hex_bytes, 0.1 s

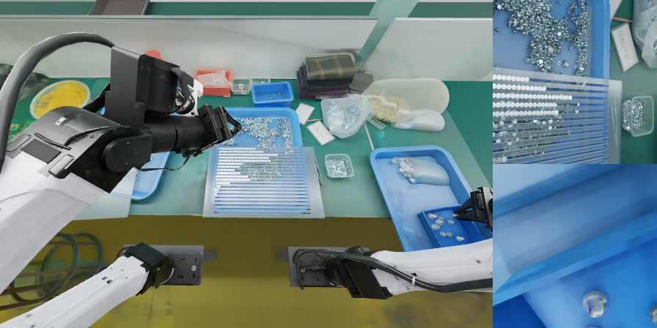R 582 513 79, 0 100 0, -31 0 -95, 8. L -47 334 226, 55 68 48, 77 -64 3, 62. Camera 559, 0 91 41, 100 0 0

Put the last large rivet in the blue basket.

7F180D8307F37E77FFFFF800800800800800800534
